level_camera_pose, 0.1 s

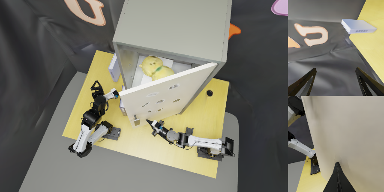R 24 1184 221, -80 6 60, 60 -3 80, 0. L -280 1112 418, -18 32 93, 7 95 -31, 94. Camera 1519, 0 95 31, 100 0 0
R506796305420506560560497580000 L430778354482532593507595469094

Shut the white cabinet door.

R505792319434501575575500566000 L426783362475536590507593464095
